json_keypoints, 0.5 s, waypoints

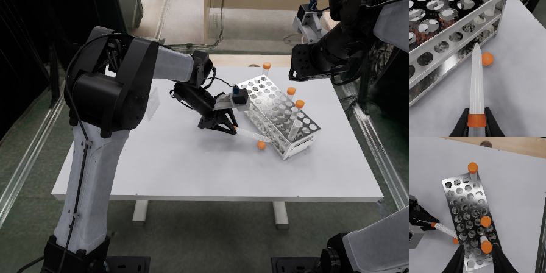R 387 -201 202, 48 11 -87, 21 -98 -1, 35. L 366 -65 29, -22 -73 -65, -95 30 0, 20. Camera -56 16 567, 59 0 -81, 0 -100 1
{"right": {"points": [329.4, -213.5, 306.4, 381.1, -173.8, 202.0, 392.6, -227.4, 201.7]}, "left": {"points": [392.5, 22.1, 106.7, 346.7, -59.0, 28.5, 384.6, -70.9, 28.6]}}

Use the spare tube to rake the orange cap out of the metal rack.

{"right": {"points": [328.5, -214.2, 306.1, 380.6, -174.5, 201.9, 392.1, -227.6, 201.6]}, "left": {"points": [390.8, 67.4, 145.2, 350.3, -14.9, 66.7, 376.5, -23.0, 66.5]}}
